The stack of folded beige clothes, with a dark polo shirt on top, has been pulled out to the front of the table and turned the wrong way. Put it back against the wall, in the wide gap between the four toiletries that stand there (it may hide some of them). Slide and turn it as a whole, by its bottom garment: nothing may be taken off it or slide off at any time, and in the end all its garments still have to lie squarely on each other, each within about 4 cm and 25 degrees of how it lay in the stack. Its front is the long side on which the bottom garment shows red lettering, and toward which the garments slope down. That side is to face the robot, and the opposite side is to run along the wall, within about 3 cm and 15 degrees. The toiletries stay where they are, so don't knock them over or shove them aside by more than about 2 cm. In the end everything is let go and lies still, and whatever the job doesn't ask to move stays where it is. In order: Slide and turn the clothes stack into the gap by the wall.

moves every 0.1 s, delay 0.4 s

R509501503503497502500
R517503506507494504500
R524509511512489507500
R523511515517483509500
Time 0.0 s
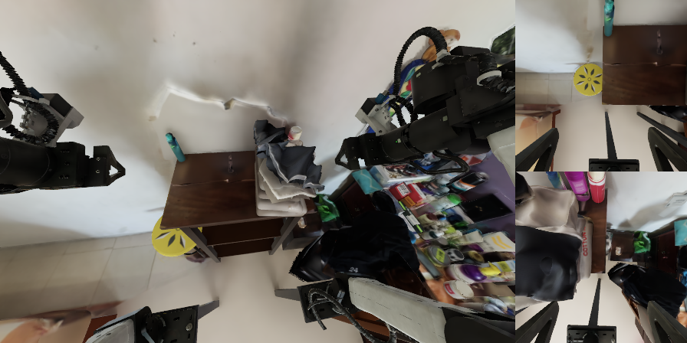C552 R568568318493588546599500515094 L422566297491586550599501517094

R514515519521478510500
R506518522524475509500
R497523523525474509500
R493523523526475508500
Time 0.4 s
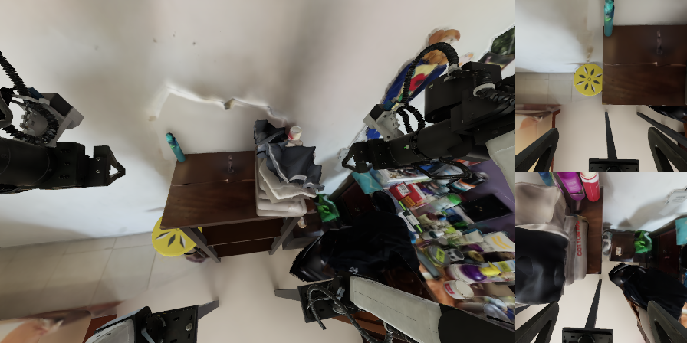C552 R576572319489587547599504515094 L422566297491586550599501517094

R492512520524479506500
R491512520523481505500
R491517520522481505500
R491523517519483506500
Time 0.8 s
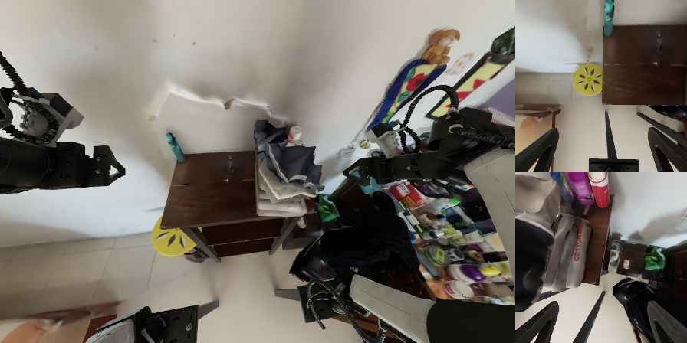C552 R581585322471579554594513532094 L422566297491586550599501517094

R491528516518484507500
R491527515519484507500
R490527515519485507500
R489528514519485507500
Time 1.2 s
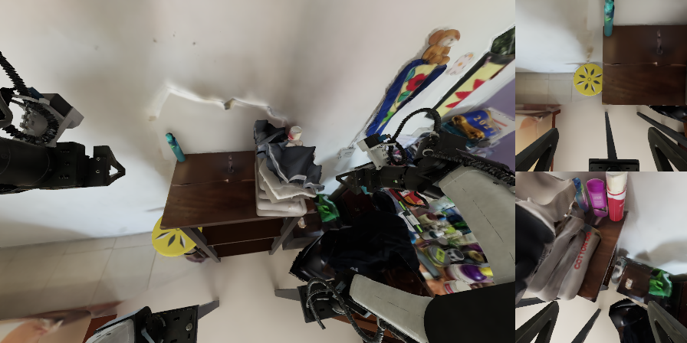C552 R579594326457568560587512548094 L422566297491586550599501517094

R488529513519485507500
R488529512519485508500
R487530512519486508500
R486527510519487508500
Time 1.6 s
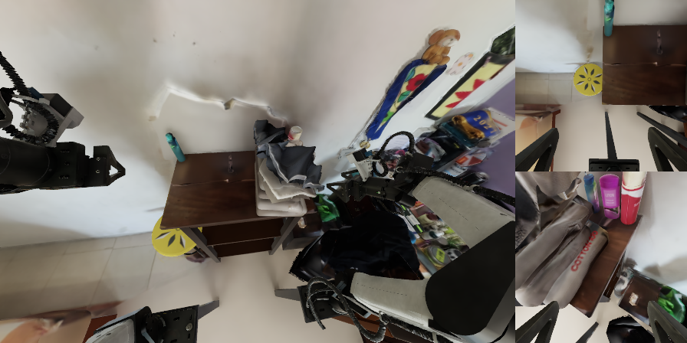C552 R576607329445559560579513560094 L422566297491586550599501517094

R487521508518488507500
R488515508517490506500
R490506506514492505500
R489504503512492505500
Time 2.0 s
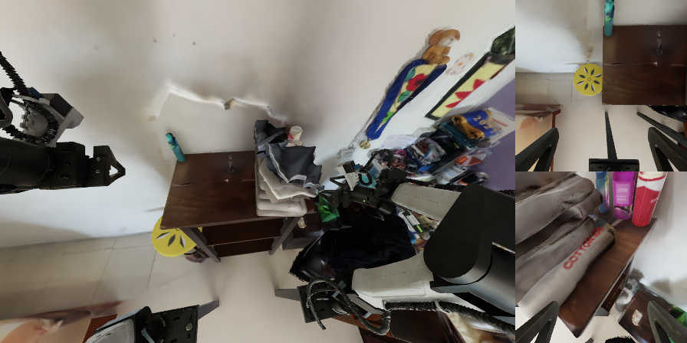C552 R574621331435548558571512570094 L422566297491586550599501517094

R489503502510492506500
R488506500508493506500
R489505500506494506500
R489503499506494506500
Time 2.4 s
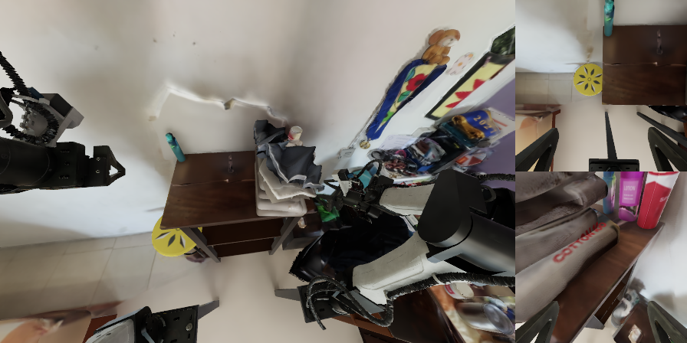C552 R573629333430540559566506575094 L422566297491586550599501517094

R489503498505494506500
R489504498505494507500
R489504498505494507500
R490501498504495506500
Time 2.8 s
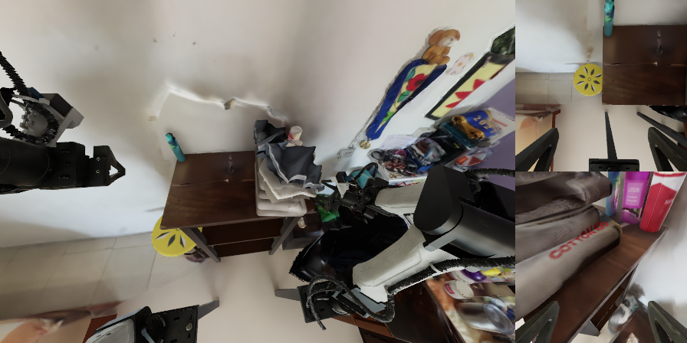C552 R572632334427536558563503577094 L422566297491586550599501517094

R491497498504496505500
R492494499503497505500
R492495498503497505500
R492495497502497506500
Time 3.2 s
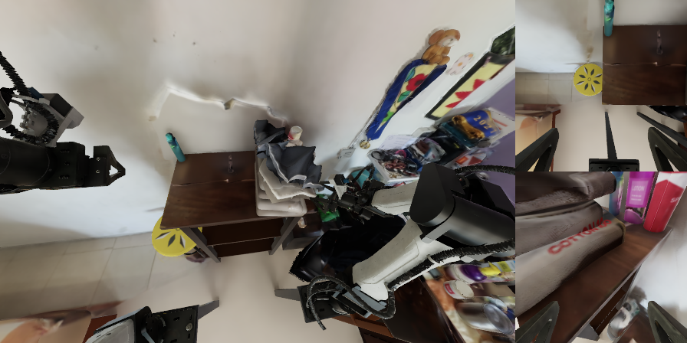C552 R571635334425534557561502579094 L422566297491586550599501517094

R491496496501497506500
R492497495500497506500
R494499496499498504500
R497500497499499503500
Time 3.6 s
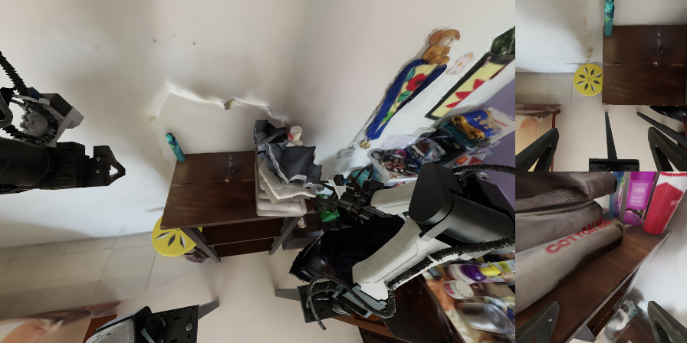C552 R571635335425532557561499580094 L422566297491586550599501517094

R499501498
R499502499
R500502499
hold
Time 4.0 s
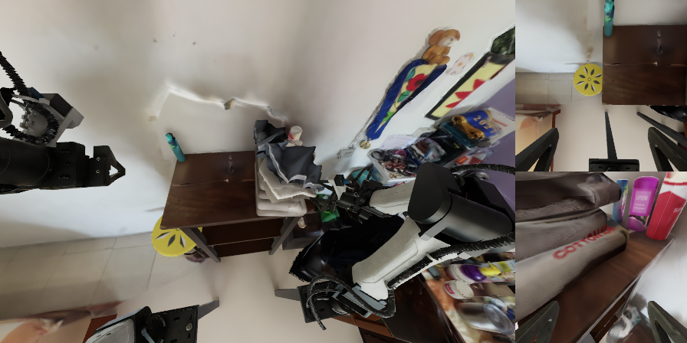C552 R569633335422528556559500581094 L422566297491586550599501517094

hold
hold
R493498498500501498500
R486496496500502497500
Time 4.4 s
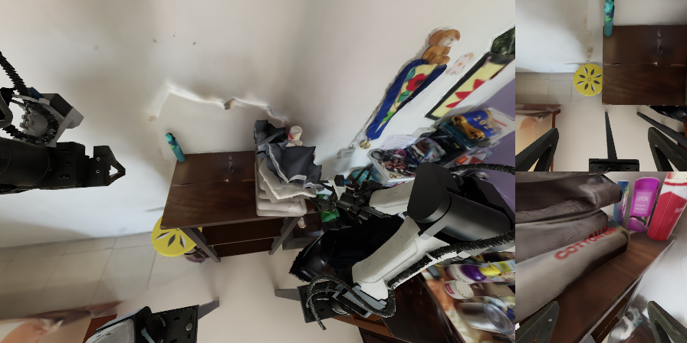C552 R569633334422528556558501581094 L422566297491586550599501517094

R483495496501503497500
R488490503505505494500
R494487507506503495500
R493488506504501498500
R486487503503497501500
R480486499503495502500
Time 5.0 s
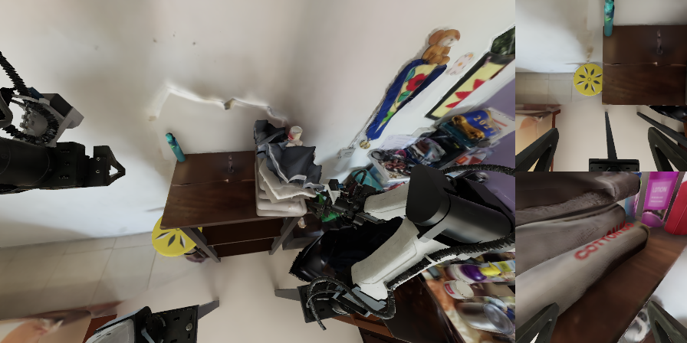C552 R562635329420528554558508581094 L422566297491586550599501517094

R475486497504493501500
R474486496505493500500
R475486498506494499500
R476486499506495498500
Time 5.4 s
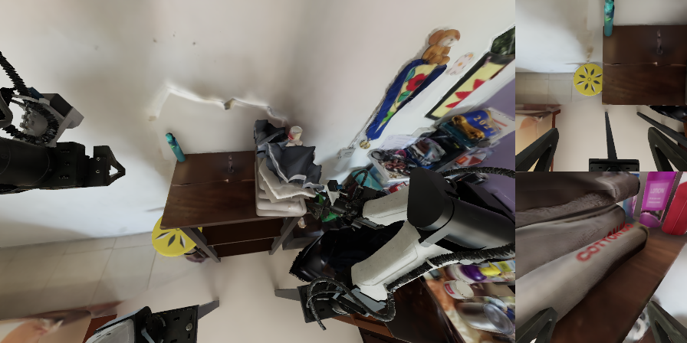C552 R561635329422529556560507580094 L422566297491586550599501517094

R477486502507496498500
R478486504507496497500
R480487507508498497500
R481487510508498496500
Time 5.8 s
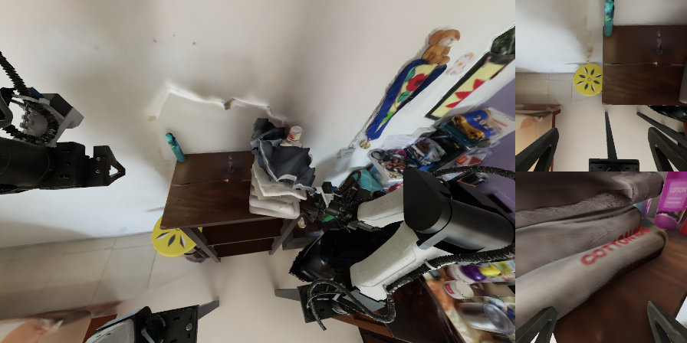C552 R555635325419528551555508583094 L422566297491586550599501517094

R482487512509499495500
R483487515510500495500
R484486518511501495500
R484485521512502495500
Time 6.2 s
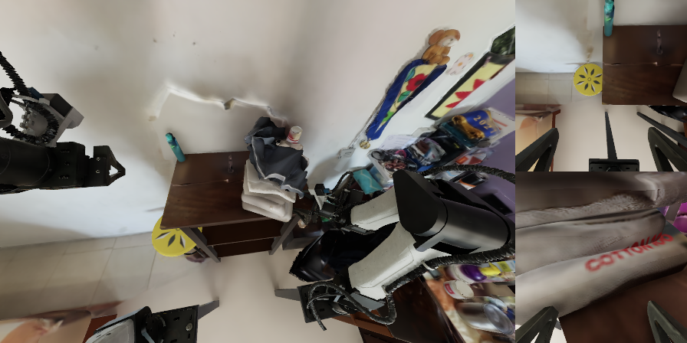C552 R547635323416528547551509586094 L422566297491586550599501517094

R483483525513502495500
R484481529514503496500
R482479533515501497500
R480478533516500498500
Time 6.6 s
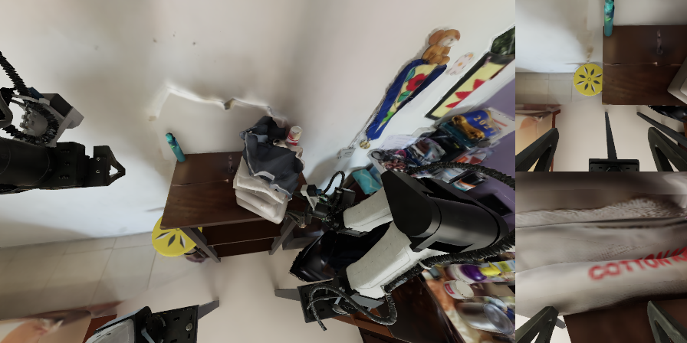C552 R540635321414528542545508589094 L422566297491586550599501517094

R483477531516499498500
R483477530516499498500
R484476529516499499500
R484476529517498499500
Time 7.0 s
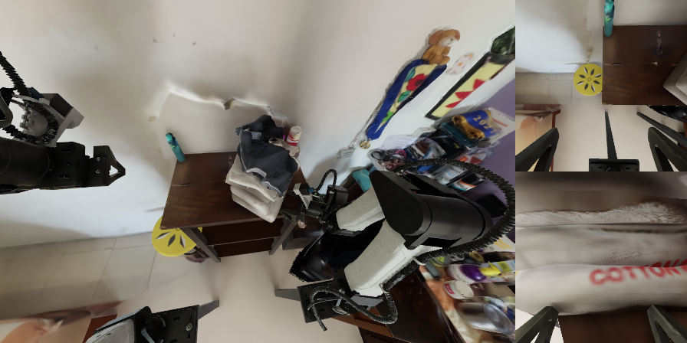C552 R534635322413528541544507589094 L422566297491586550599501517094

R484475528517498499500
R486475526517498499500
R486475524517499499500
R486475524517498500500
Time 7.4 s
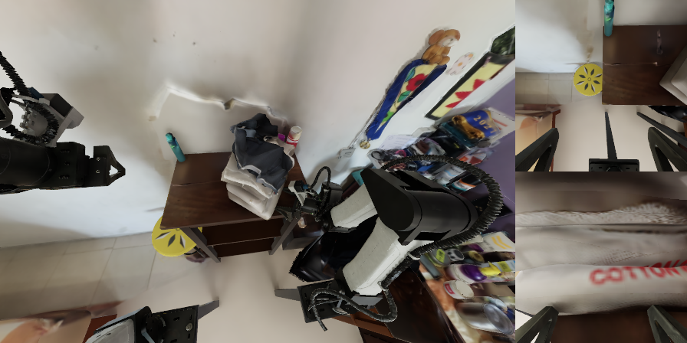C552 R530635325413529539543507590094 L422566297491586550599501517094

R484475524517498500500
R485474524517498500500
R487475522517498499500
R489475521517499500500
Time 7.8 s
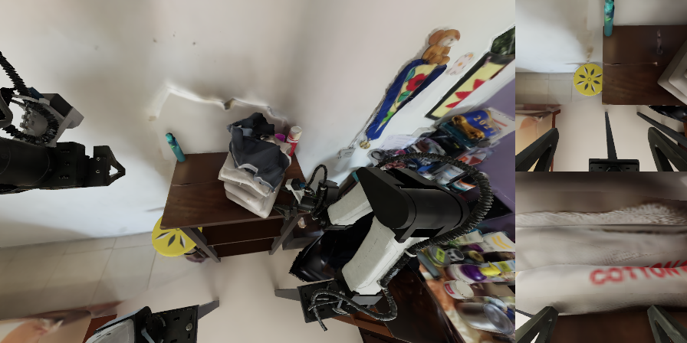C552 R528635326412529538542507591094 L422566297491586550599501517094

R490475520517499500500
R490475520517499500500
R490475520517499500500
R490475520517499500500
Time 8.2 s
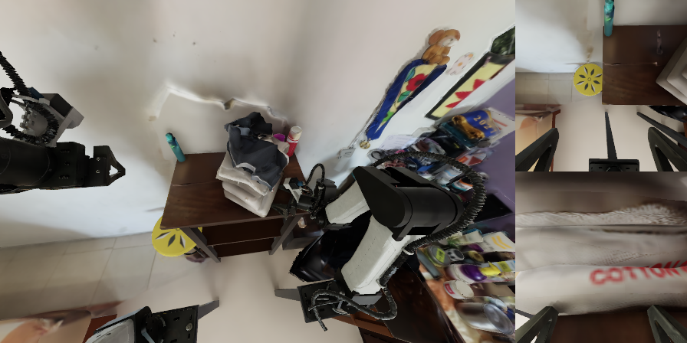C552 R527635327412529538541507591094 L422566297491586550599501517094

R490475520517499500500
R490475520517499500500
R484470521518499500500
R478466522518499500500
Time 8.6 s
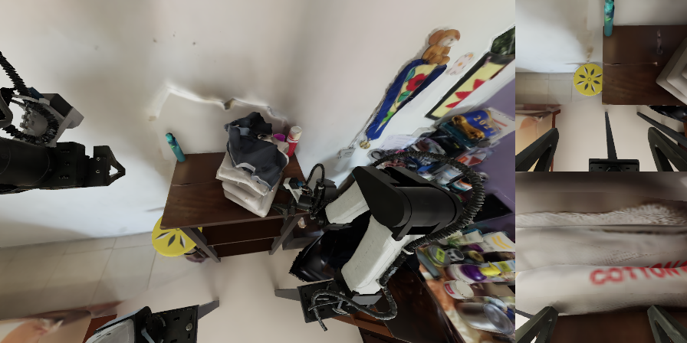C552 R527635327412528538541507591094 L422566297491586550599501517094

R472464525519499501500
R468463529519500502500
R466461530520501503500
R466460531520501504500
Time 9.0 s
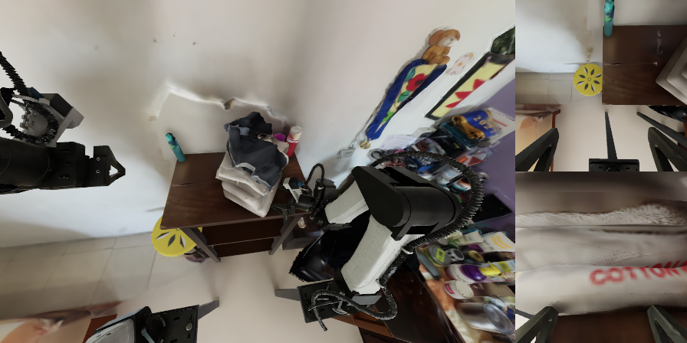C552 R526635327412529538541507591094 L422566297491586550599501517094

R467458532521503505500
R467456532521505506500
R467454532522508507500
R467452533522510507500
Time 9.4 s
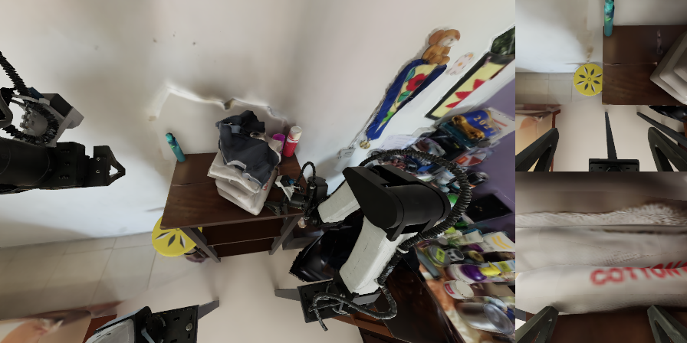C552 R519635329413530538542506591094 L422566297491586550599501517094

R468449534522512508500
R468447535522514509500
R469445536522516511500
R470442537522517512500
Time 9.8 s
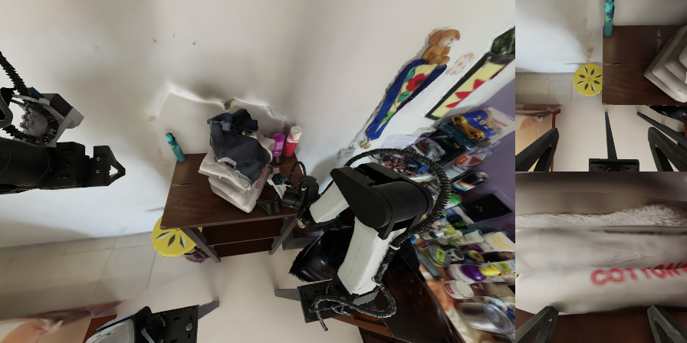C552 R512635331414530541545506589094 L422566297491586550599501517094

R471441537521519513500
R472441537521521514500
R473442537520523514500
R474442537518524514500
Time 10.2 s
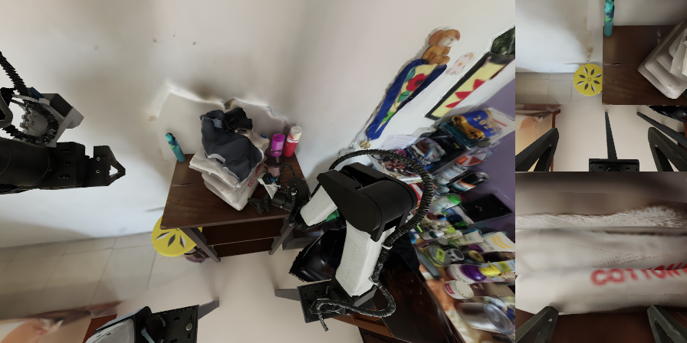C552 R504635332418531548552506585094 L422566297491586550599501517094

R476444537517525514500
R478446538516527515500
R480447538515528515500
R481448538514529515500
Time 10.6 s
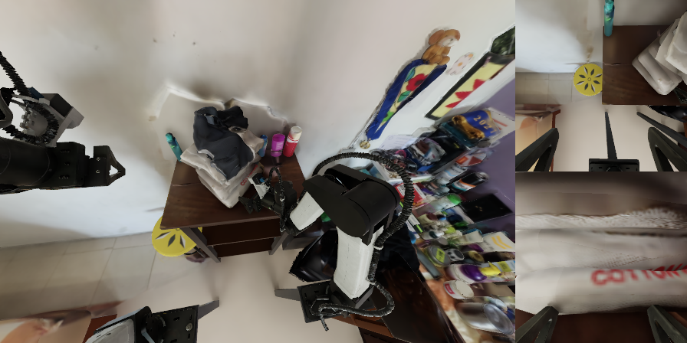C552 R496635333424531557561504579094 L422566297491586550599501517094

R484449538513530515500
R486451538512531515500
R488452538511532515500
R491454538511533515500
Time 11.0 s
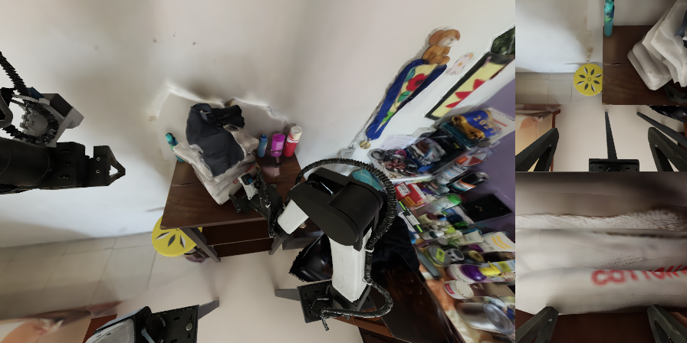C552 R488635334433530568572503569094 L422566297491586550599501517094

R493456539510533515500
R494457538510533514500
R497459538510534514500
R500461538509535513500
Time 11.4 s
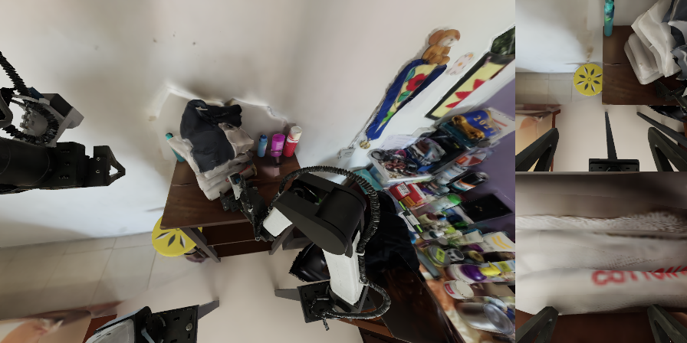C552 R480634336445530578582502557094 L422566297491586550599501517094

R502462539509535513500
R506463538509534512500
R512464536510530512500
R515464534510528512500
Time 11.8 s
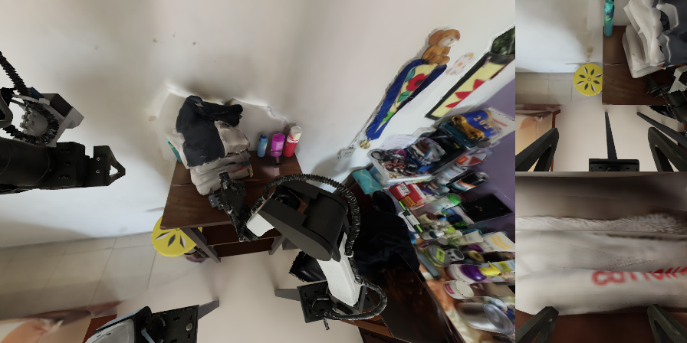C552 R472634338459530586591502542094 L422566297491586550599501517094

R518464533510526512500
R517464533511526512500
R520464532511524512500
R520463532511523512500
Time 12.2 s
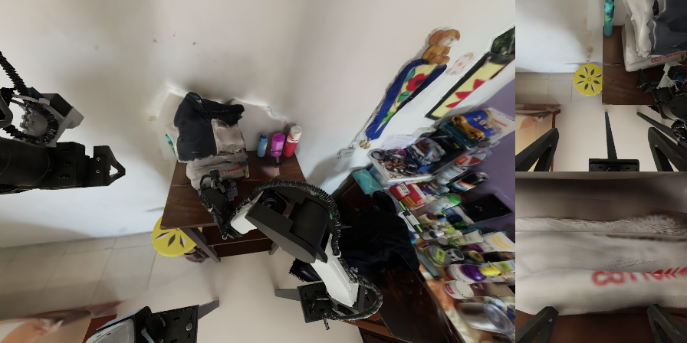C552 R466634341472530591596501529094 L422566297491586550599501517094

R519462532511522512500
R519461532511521512500
R520461531512520512500
R522462530512519512500
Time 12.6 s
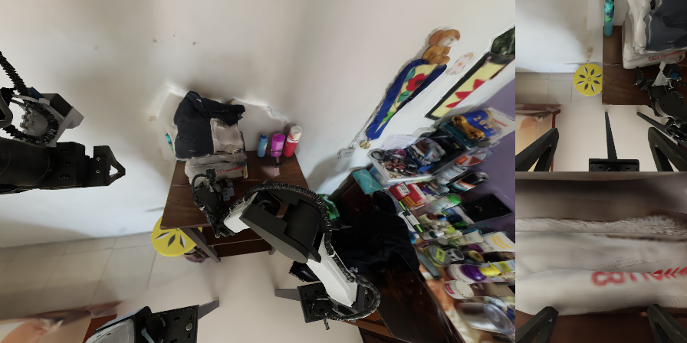C552 R464634342477530593597502523094 L422566297491586550599501517094

R522461529512519512500
R522461529512519512500
R522461529512518512500
R523461529511518512500
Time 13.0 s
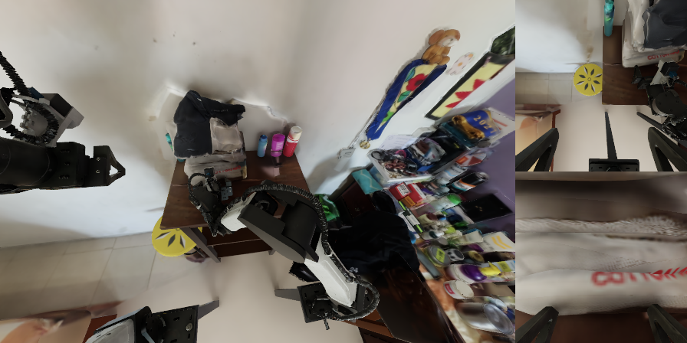C552 R463634343480530593598501521094 L422566297491586550599501517094

R523461529511518512500
R523461529511518512500
R517471520509514509500
R512481512506509506500
R507490504503505503500
R502499496500501500500
R505497483
R509493471
R510478464503503503500
R509463463504504504500
R509461475505506505500
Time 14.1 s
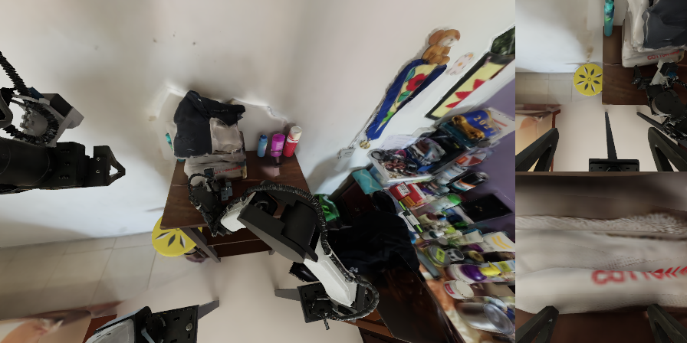C552 R463636343480531593598500521094 L422566297491586550599501517094

R511449484506509507500
R514440488507510508500
R515437491506511507500
R512437492506510507500
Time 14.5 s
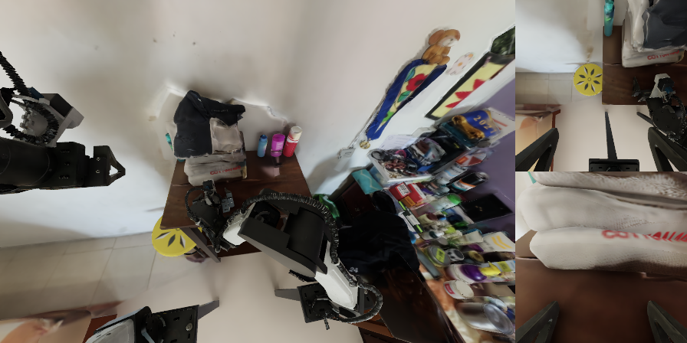C552 R464638329476536590596497527094 L422566297491586550599501517094

R511451499506510507500
R512465504506510506500
R511474506506509505500
R510474506506509506500
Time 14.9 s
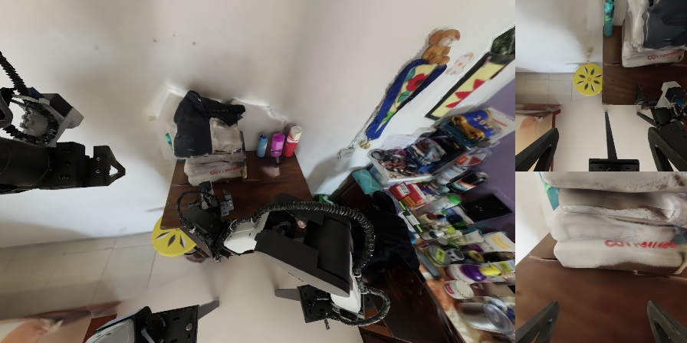C552 R465628323475535590596498527094 L422566297491586550599501517094

R509474506506509506500
R509473507506509507500
R508474506506508506500
R506477505505506506500
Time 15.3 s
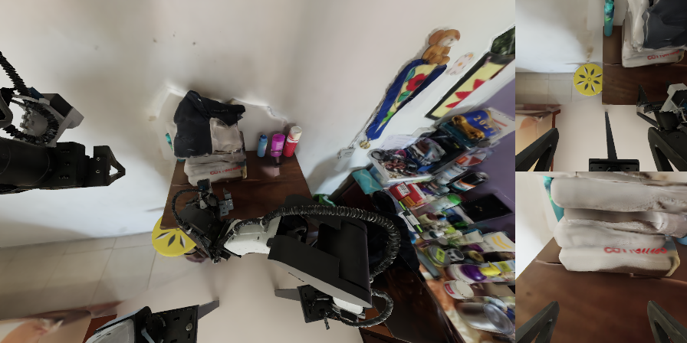C552 R465624322476535591596497527094 L422566297491586550599501517094

R504485504503505504500
R501493503502503503500
R499497502
R498498501
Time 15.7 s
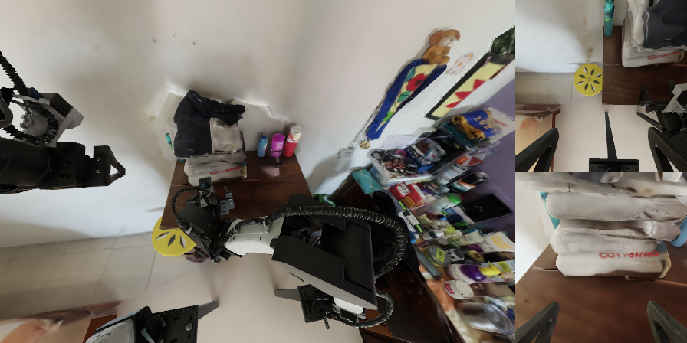C552 R467620323479532592598499522094 L422566297491586550599501517094

R497499501
R497499501
R497499501
R497500501
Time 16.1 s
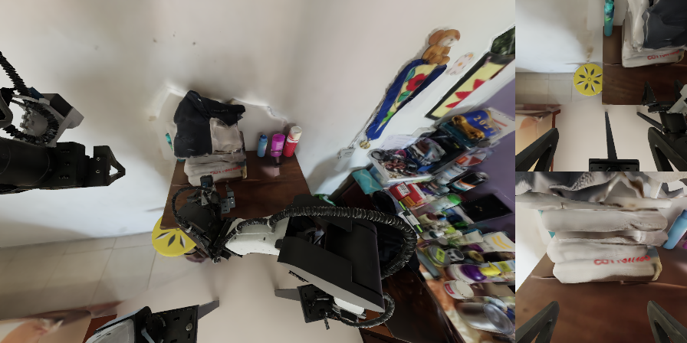C552 R468618323482530594598501518094 L422566297491586550599501517094

R498501500
R499502500
R499502500
R499503500
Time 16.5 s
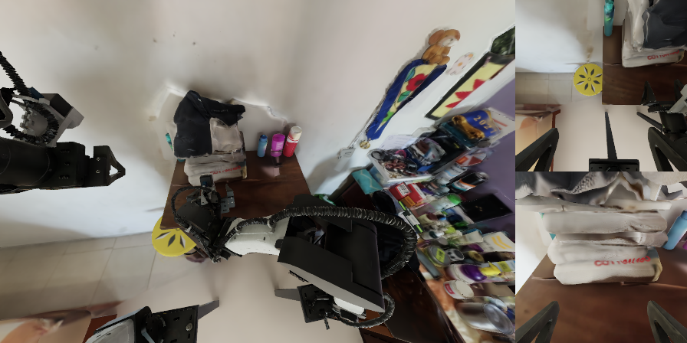C552 R468617323482529594598501518094 L422566297491586550599501517094

R500503500
R499503500
R500503500
R500503500
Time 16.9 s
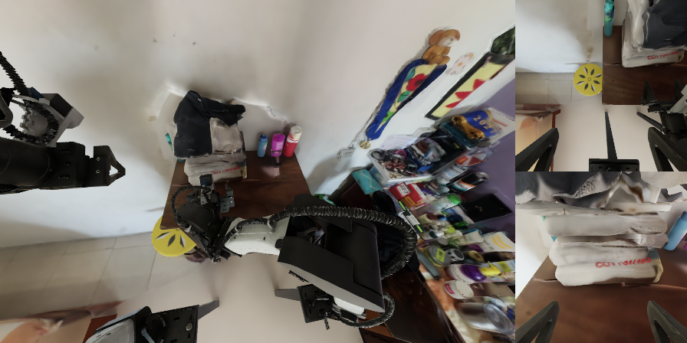C552 R468616324482529594598502518094 L422566297491586550599501517094

R500503500
R499503499
R499503499
R500503500
R500503500
R500503500
R500503499
R500502500
R500502500
R500502500
R500502500
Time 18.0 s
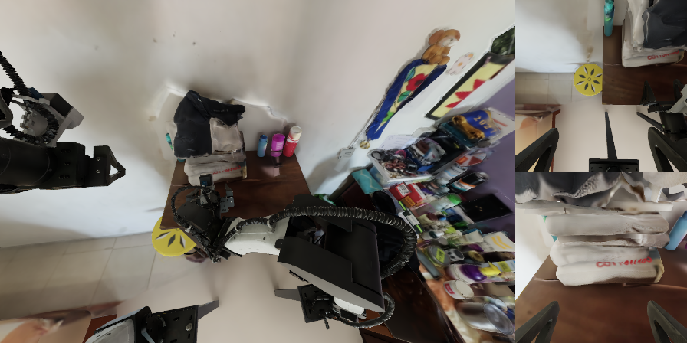C552 R467617323481529594598502519094 L422566297491586550599501517094

done
